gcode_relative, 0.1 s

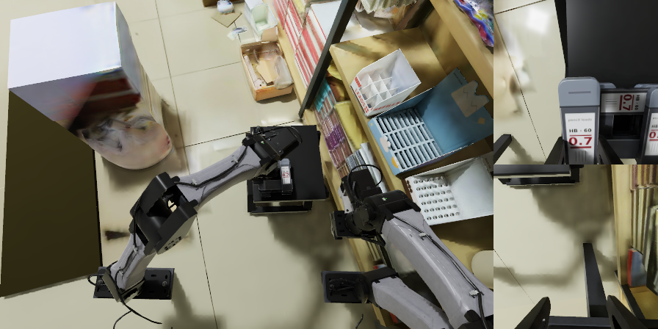R 151 -265 392, -7 1 -100, 4 -100 -1, 56. L 330 -24 367, 20 2 -98, 5 -100 -1, 31. Camera 72 8 1158, 33 0 -94, 2 -100 0

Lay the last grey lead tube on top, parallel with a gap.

T1 G91 G1 X-2.2 Y-2.2 Z-0.8 A0.1 B-0.2 C0.3 S55.9
T2 G91 G1 X0.7 Y-3.2 Z0.0 A-0.1 B0.3 C0.0 S0.0
